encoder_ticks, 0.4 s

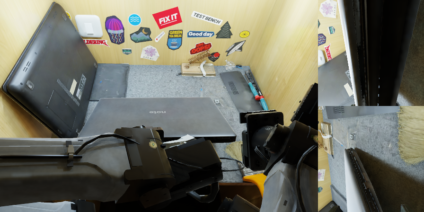R joints -37 33 34 -55 -26 56, 184 -198 140, 68 3 -73, -73 -9 -68, 58. L joints -73 63 36 -56 -57 15, 183 30 127, 82 17 -54, -55 -1 -84, 26. Camera -80 -2 550, 64 -1 -77, -1 -100 1
1627,2427,2440,1419,1756,2682,58,1214,2766,2460,1416,1403,2222,26

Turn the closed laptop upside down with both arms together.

1590,2288,2378,1373,1642,2733,59,1232,2775,2484,1416,1369,2241,0
